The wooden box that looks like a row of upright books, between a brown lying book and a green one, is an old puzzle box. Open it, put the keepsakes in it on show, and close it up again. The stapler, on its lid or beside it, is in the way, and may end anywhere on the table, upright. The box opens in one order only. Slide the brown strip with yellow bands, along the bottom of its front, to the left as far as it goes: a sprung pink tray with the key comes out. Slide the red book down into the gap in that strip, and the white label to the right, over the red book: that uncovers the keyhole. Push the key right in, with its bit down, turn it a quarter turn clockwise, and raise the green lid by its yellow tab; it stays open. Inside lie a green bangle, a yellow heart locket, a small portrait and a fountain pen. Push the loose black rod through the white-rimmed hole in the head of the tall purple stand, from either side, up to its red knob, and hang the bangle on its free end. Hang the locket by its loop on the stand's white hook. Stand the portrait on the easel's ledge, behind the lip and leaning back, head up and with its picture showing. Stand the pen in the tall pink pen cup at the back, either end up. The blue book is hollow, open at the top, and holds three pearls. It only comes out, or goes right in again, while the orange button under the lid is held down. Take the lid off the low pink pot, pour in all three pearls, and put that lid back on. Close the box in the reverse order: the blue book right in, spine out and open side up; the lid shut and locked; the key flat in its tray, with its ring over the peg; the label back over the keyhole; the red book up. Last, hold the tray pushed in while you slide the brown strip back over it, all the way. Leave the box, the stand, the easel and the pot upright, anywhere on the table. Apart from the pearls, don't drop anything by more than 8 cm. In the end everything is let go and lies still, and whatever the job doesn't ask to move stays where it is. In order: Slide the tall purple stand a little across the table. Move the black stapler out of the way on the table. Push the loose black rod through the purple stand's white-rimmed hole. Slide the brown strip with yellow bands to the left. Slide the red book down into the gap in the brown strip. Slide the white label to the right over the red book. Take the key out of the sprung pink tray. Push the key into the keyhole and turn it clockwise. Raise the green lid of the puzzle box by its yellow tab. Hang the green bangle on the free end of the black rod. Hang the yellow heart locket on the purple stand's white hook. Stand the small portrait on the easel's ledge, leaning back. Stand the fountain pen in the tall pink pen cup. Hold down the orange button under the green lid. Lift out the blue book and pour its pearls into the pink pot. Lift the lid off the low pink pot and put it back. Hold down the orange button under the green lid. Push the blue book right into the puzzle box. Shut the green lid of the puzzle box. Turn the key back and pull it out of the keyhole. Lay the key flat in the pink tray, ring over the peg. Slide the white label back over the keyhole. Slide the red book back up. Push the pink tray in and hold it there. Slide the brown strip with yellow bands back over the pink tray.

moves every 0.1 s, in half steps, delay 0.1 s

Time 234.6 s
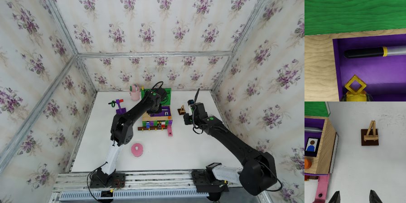C550 R560681369488577562599505514039 L505695381495596527600504503024

R456506529481512498500 L480448509521498496490
R465508521481512498500 L479432516531498494490
R468510518480512496500 L471432517535498495490
R456508526478510495500 L463436514538498497490
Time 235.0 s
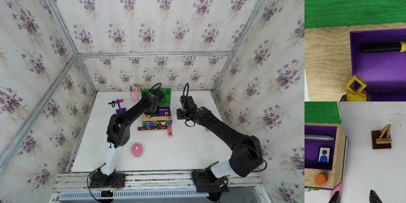C550 R551682375488582556599507511039 L500693379493595531600505505024

R450512527477508497500 L461434520541498497490
R453516524475508496500 L461436525544498497490
R454516522475510496500 L463438527544500497490
R451516519473508496500 L447440527551498497490
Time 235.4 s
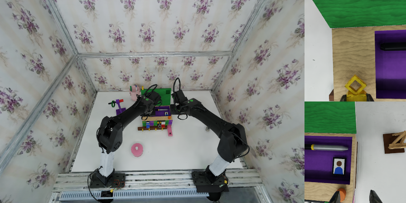C550 R540682383490587548599508508039 L491690379491589544600506508024

R451518517473508496500 L435438527561498498490
R467538506472506493500 L439438528560498499490
R481560495470506489500 L454432535557498497490
R498562483473504489500 L470432543555498496490
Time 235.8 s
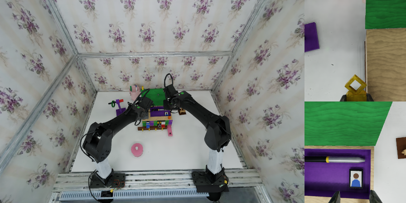C550 R533686387492592539600507505039 L480689378488579560599507511024

R503552484478504490500 L470442535549498496490
R505528484485502493500 L465446528548498498490
R503512490491502495500 L465442528548498498490
R502508491494502498500 L465438528548498498490
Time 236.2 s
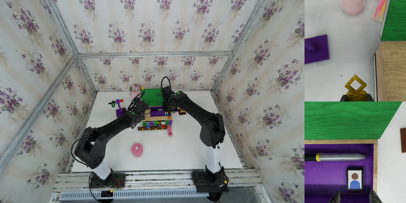C550 R533690386495594534600505503039 L473690379486570570599507513024

R502508491494500498500 L465436528548498498490
R502510491494500498500 L464438525548498498490
R502510491495500496500 L463440524548498498490
R502510491495500496500 L464440525548500498490
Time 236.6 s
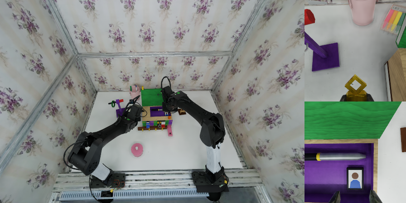C550 R533690386494594534600505503039 L467690379484561578599507515024

R502510491495500496500 L464440525549500496490
R503510493495500496500 L466442524551500497490
R503510493495500496500 L467446522551498497490
R503510493495500496500 L467446522551498497490
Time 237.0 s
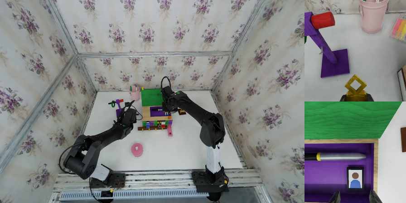C550 R533690386494594534600505503039 L458693379482549585598506517024

R503510493495500496500 L466444524552498496490
R503510493495500496500 L470446525549500496490
R503510493495500496500 L477452522547502496490
R503510493 L484462520542504498490
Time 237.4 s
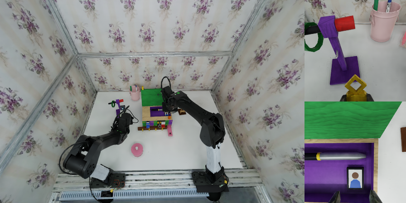C550 R533690385495594534600504503039 L451693380479537591598504521024

R502508494 L486466517540504499490
R503506497 L486466517540504499490
R501506498 L486462517541504497490
R502506501 L481470526540504499490
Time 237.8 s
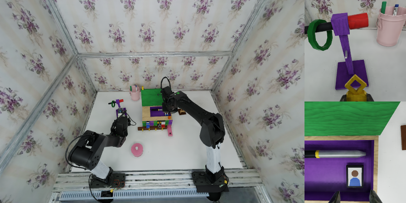C550 R533690385495594533600504504039 L447697380477530593597504523024

R502506501 L481474533538504500490
R502504501 L485470534537504499490
L496462533531504500490
L505454535528506497490
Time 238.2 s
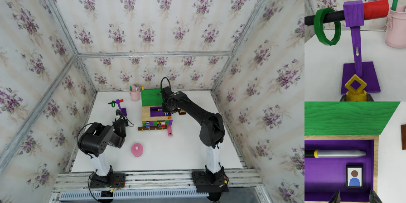C550 R533691385495594533600504504039 L442703383474524594597503525024

L508452535525506497490
L508458535521504499490
L509464530518504499490
L507468529516504500490
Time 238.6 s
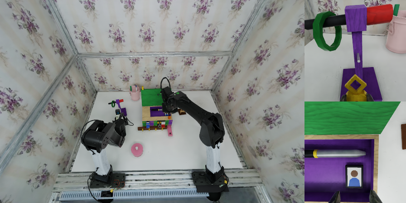C550 R533691384496595532600503504039 L442702386474521594597502526024

L506468528516504500490
L506468528516504500490
L507470526516504500490
L508466522516504500490
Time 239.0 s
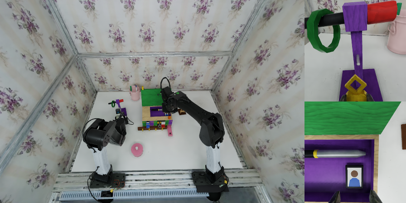C550 R533691385496595532600503504039 L441704389473521594596502527024

L509464518516504500490
L509460515516504500490
L509460515516506500490
L510460516516506500490
L510460516516506500490
L509460515516506500490
L509460515516506500490
L509460515516506500490
L510460516516504500490
L510460516516506500490
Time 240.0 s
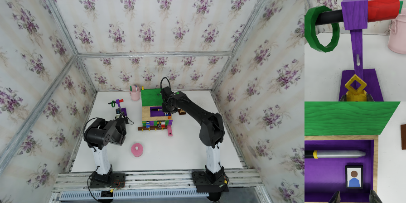C550 R533691385496595532600503503039 L441703389474521594596502526024

L510464513514504499490
L510468510513504500490
L508470509511504499490
L508470509511504499490
L508470509511504499490
L508470509511504499490
L508470509511504499490
L507472508511502499490
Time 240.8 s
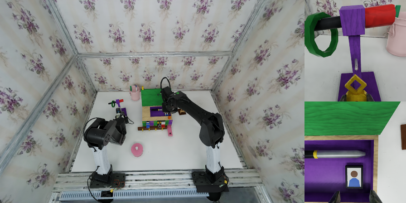C550 R533691385496595532600503503039 L442702390475519595597502525024

L505476507508502499490
L503482505506502499490
L503488503
L503488503
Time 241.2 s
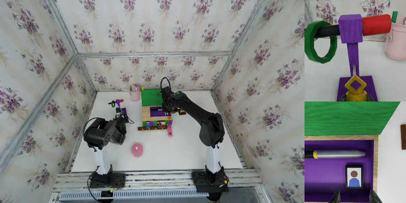C550 R533691385496595532600503503039 L442701391475517595597501525024

L502488501
L502488501
L502488501
L502488501
L502488501
L502488501
L502488501
L502488501
L502492501
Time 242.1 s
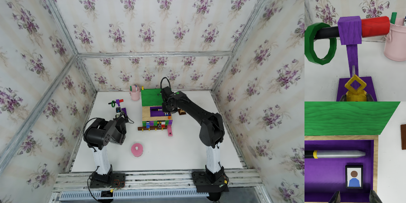C550 R533691385496595532600503503039 L442700391476516596597501525024

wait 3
L499500502
hold
L497502503
L495502503500498500490
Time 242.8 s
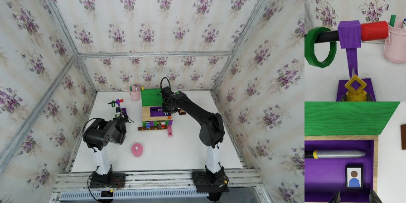C550 R533691385496595532600503503039 L442699391476516596597501524024

L493502502
L490506502
L492506501
L494506501
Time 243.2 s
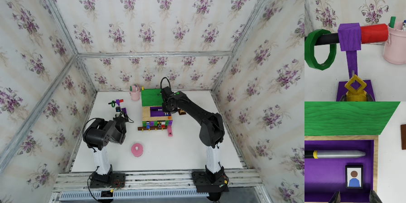C550 R533691385496595532600503503039 L442699391476515596597500525024

L494508501
L496508499
L496508499
L496508499
L496508499
L496508499
L496508499
L497508500
L498508499
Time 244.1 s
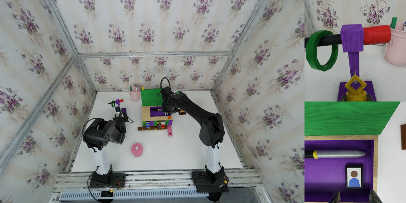C550 R533691385496595532600503503039 L442698391475515596597500525024

L500508500
L500508500
L500508500
L500508500
L500508500
L500508500
L500508500
L500508500
L500506500
L500504500
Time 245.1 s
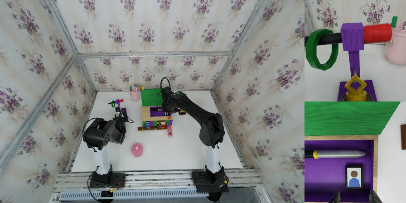C550 R533691385496595532600503503039 L442699391475515596597500525024

L500504500
L500504500
L500504500
L500504500
L500504500
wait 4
L500502500
L499502502
L497504503
L496506505
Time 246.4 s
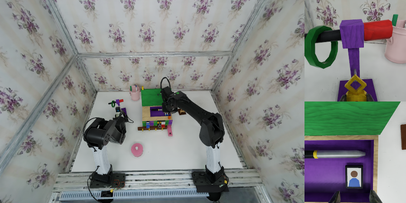C550 R533691385496595532600503503039 L441700392475516596597501525024

L495508506500498500490
L495508509
L494506511
L494506511500498500490
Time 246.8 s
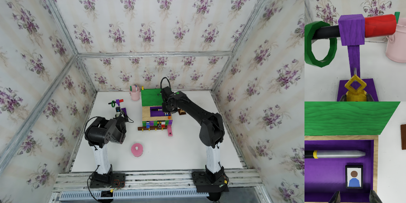C550 R533691385496595532600503503039 L441702393474516595597501526024

L494506511
L496506512
L495506509
L496506505
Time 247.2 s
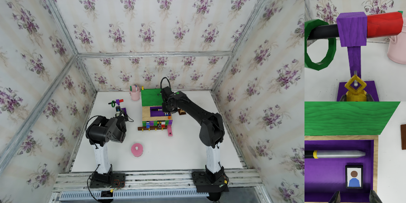C550 R533691385496595532600503503039 L440702395473516595596501527024

hold
hold
hold
hold
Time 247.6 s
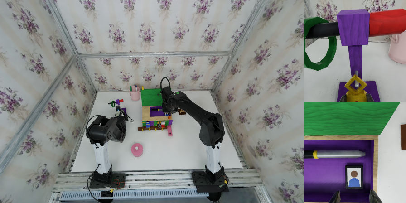C550 R533691385496595532600503503039 L440703395473516595596501527024

L500500500500498500519
L500500500500498500519
L500500500500498500517
hold
hold
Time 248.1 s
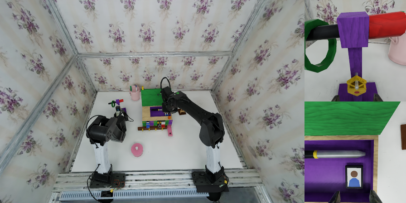C550 R533691385496595532600503503039 L440702395473516595596500527041

hold
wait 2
L498504499
hold
hold
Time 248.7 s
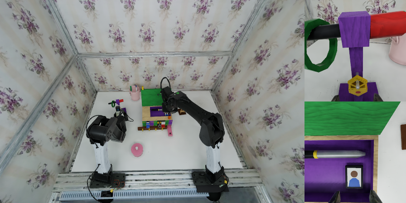C550 R533691385496595532600503503039 L440703395473516595596501527041

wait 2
R499504502 L500504497
R497506503498498499500 L501506496
R493516505497496497500 L502510488
R491524508497492495500 L504512480
R493530505495492493500 L509506461
R495530503494494495500 L513498449
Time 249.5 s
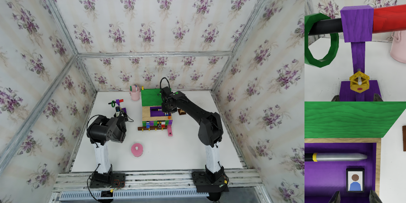C550 R532694386497595530600502504039 L440705392472518594596502528041

R496522502495494496500 L516490451
R497518500497496497500 L513474462507500498500
R498516499497496497500 L510460469511500496500
R498516499 L508462471511500496500
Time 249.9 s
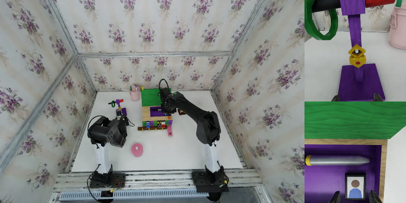C550 R532696386498596529600501505039 L442706386473519594596504527041

R498518499497496497500 L506466474508500496500
R498518499497496497500 L506470477508500496500
R498522499495496496500 L505472478508500496500
R498524499495496496500 L508476478507500498500
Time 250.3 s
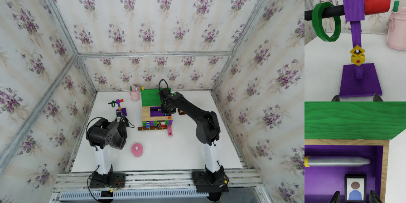C550 R532698386499596528600500505039 L443705383473519594596504527041

R498524499495496496500 L505476481505500497500
R498518499 L504476488508500496500
R498512499 L502476491508498496500
R498510499 L502482491505500497500
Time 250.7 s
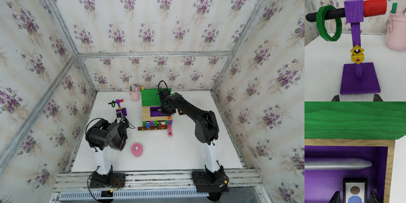C550 R532700386499596527600499506039 L443704382472518594596503528041

R498510499 L502484491
R500510497 L501484493
R500510497 L502484494
R501510496 L502484494
R501510496 L502484494
R501510496 L502484494
R501510496 L502484494
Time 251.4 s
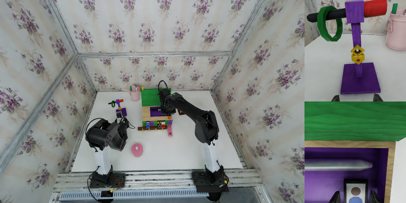C550 R532700386499596527600499506039 L443704381472518594596503528041

R501510496 L502486494
R501510496 L503490497
R501510496 L504498498
R501510496 L503500500
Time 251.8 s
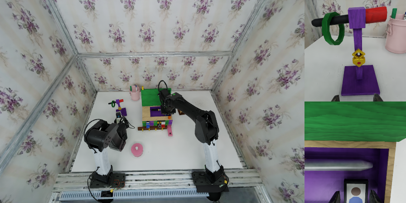C550 R532700386499596527600499507039 L443702381472516595596501528041

R501510496
R501508496
R500504497
hold
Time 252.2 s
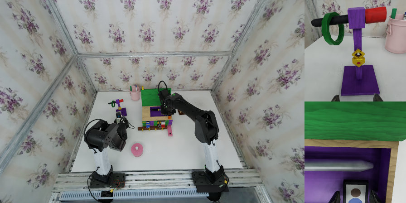C550 R532701386499596527600499507039 L443702381472516595596501528041

hold
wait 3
R500502497498500499460
R500502497498500499460
R500502497498502499471
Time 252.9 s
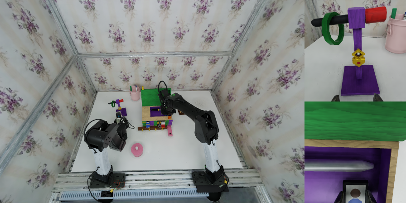C550 R532701386499596527600499507029 L443702381472516595596501528041

R498500499498500499471
R498500499498500499471
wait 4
R497496500 L507492501498498496484
R497490500 L513486503495494491484
R498474499 L520480504491492485492
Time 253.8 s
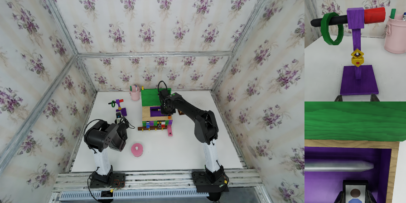C550 R532701386500597526600498507029 L445700381474517595596499527026

R498458499 L518480507487488484500
R504430498506500502490 L513490506483486483500
R510408498512500504490 L510500503477484484500
R512422494510500503490 L503514500478486490500
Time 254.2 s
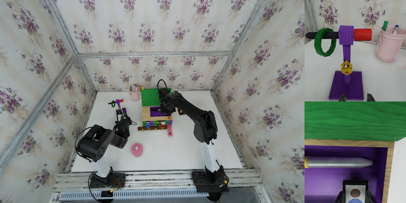C550 R532696386501597525600497507029 L450693383473521594595488530026

R521424496519500505490 L506510499476486488500
R528424500528500507490 L508506499476486488500
R536424500535498508490 L516492500477484484500
R535426510539498509490 L517484501478484482500
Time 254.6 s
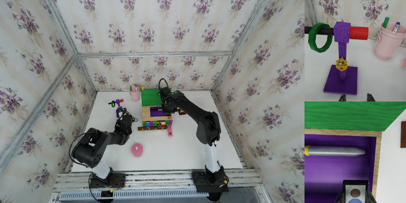C550 R535692382500596529600497509029 L453691383472529591593483534026

R532434521542498511490 L514492499477482481500
R534440525544500510490 L512500494475482483500
R534444525544500510490 L512502492474482484500
R531440525545500511490 L512498492474482484500
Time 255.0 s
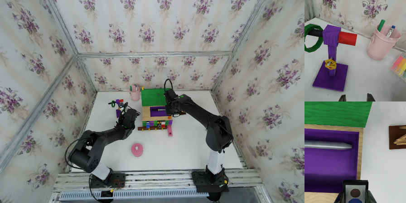C550 R541689381498591542599497510029 L459687385472541587588474540026

R530440527547498512490 L511494493477482484500
R530442527547498512490 L511496493477482484500
R530442527548498511490 L512504492477482484500
R529444528548500511490 L515510491474484484500
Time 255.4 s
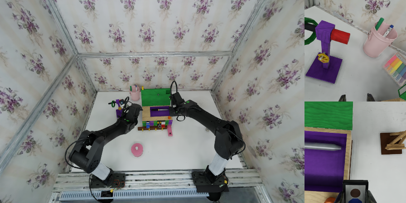C550 R546689381495585552599498512029 L463682386472548583582467546026

R530444527548500511490 L525518494469482478500
R530442527548500513490 L537524496464480471500
R530440527550498512490 L545530495461480466500
R530438527550498512490 L549536491458478463500
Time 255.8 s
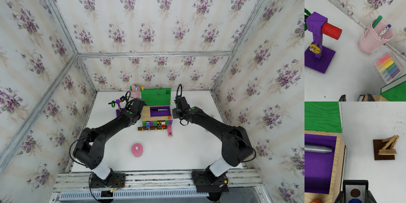C550 R551689381493576565599498513029 L471679389476561576570457557026

R528438525550498512490 L545542485455478464500
R528438525550498512490 L547544484453478462500
R528438523551498513490 L546544481453478462500
R526436521550496515490 L548542482455478461500
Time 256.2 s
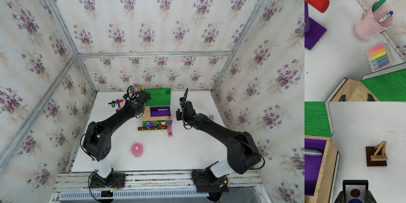C550 R556689382492568573599498513029 L480679391484574566556452568026

R525438520550496515490 L549542481455478461500
R522440520550494515490 L551540482455478461500
R521444519551494513490 L551540482455478461500
R520446516553494514490 L551538482455478461500
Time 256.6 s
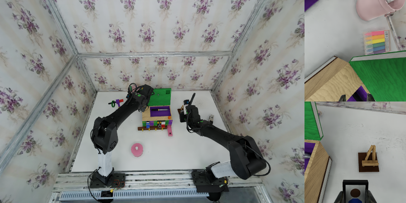C550 R563692382490556582599498514029 L491680393500585552535451580026

R517448517551494513490 L549538481453478462500
R515450517550494515490 L548536482453478462500
R512452517548494513490 L548538482453478462500
R512462517545494511490 L546538481452478461500
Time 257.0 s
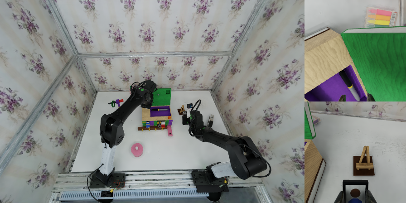C550 R566693382488546588599499514029 L501680394514590542519456588026

R511470514542494511490 L529556483456482475500
R513470513544494510490 L513574484460488489500
R511466514544494510490 L497578485467492499500
R510464516544494510490 L489570486473494504500
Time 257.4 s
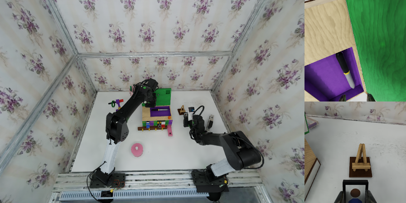C550 R569700382486539591599499515029 L508686393524592531509466594026

R510460516542494511490 L485548490481494505500
R510460516541494510490 L482534491483496505500
R510460513541494510490 L481534492485496506500
R508462512542494508490 L481534492485496506500
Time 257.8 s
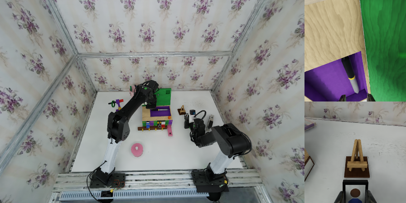C550 R571705384485531594599500516029 L508687393525592529508468594026

R503460515536494506490 L479532494487496507500
R499454520532494505490 L478534492487498507500
R495446522529494505490 L478534492485498509500
R496446525526496506490 L478534492485498509500
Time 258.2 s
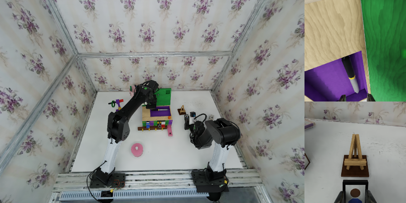C550 R572709385483527595599500517029 L508687393525592529507468595026

R497454523522496505490 L478532492487498507500
R498456519519498505490 L478532492487496507500
R499462517517498504490 L478532492487496507500
R498464519516498503490 L478532492487498507500
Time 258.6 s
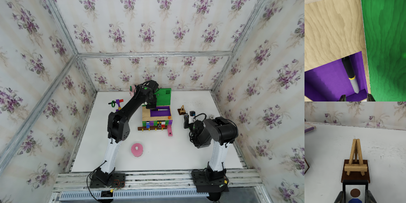C550 R571709387483525595598500518029 L508688393525593529507468595026

R498466519516498503490 L478532492485498509500
R499462514516498503490 L478532492485498509500
R500462510516498503490 L478532492487498507500
R501458508516498503490 L479532491487498507500
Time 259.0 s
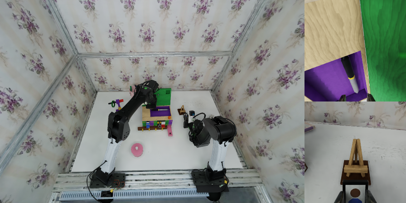C550 R571710388483525595598500518029 L509687393525592529507468595026

R501458508515498504490 L478534490487496507500
R501458508516498505490 L478534490485496509500
R499458507516498505490 L476534488485498509500
R499458507516498505490 L478532490487498507500
R501458508516498505490 L479530491487498507500
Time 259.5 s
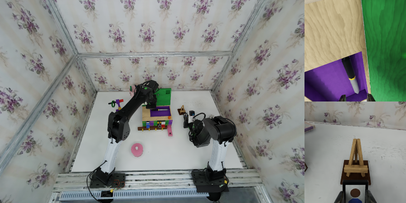C550 R571710388483525595598500518029 L508688393525593528507469595026

R501458508516498503490 L478532490487498507500
R501458508516498503490 L478532490487498507500
R501458508516498505490 L478532490487498507500
R501458508516498505490 L478532490487498507500
R499458507516498505490 L478532490487498507500
R501458508516498505490 L476530491487498507500
R501458508516498503490 L476530491487498507500
R501458508517498504490 L476530491487496507500
R501458508516498505490 L478530490487498507500
R501458508516498505490 L478530490487498507500
R501456508516498505490 L478530490488498508500
R501456508517498504490 L478530490487498507500
R501456508517498504490 L479530491487498507500
R501456508516498505490 L479528491487498507500
R501456508516498505490 L479528491488498508500
R501458508516498505490 L478528492488498508500
R501458508517498504490 L479528494488498508500
R500456513517498504490 L481528492487498507500
R501456518517500504490 L481528492487498507500
